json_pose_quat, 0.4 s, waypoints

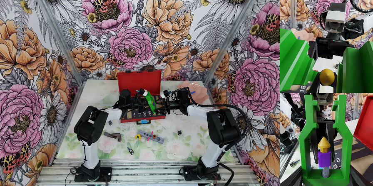R 353 -60 174, 5 98 -19, 97 -9 -22, 76. L 355 -32 190, 6 -99 -11, -95 -9 29, 21. Camera -137 54 881, 65 -1 -76, -1 -100 1
{"right": {"position": [0.353, -0.060, 0.174], "rotation": [0.488, -0.617, -0.463, -0.408], "gripper": 0.076}, "left": {"position": [0.355, -0.032, 0.190], "rotation": [0.524, 0.613, -0.424, 0.413], "gripper": 0.021}}

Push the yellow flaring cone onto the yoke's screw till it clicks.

{"right": {"rotation": [0.487, -0.618, -0.465, -0.407], "gripper": 0.034}, "left": {"position": [0.355, -0.034, 0.183], "rotation": [0.527, 0.614, -0.426, 0.405], "gripper": 0.000}}
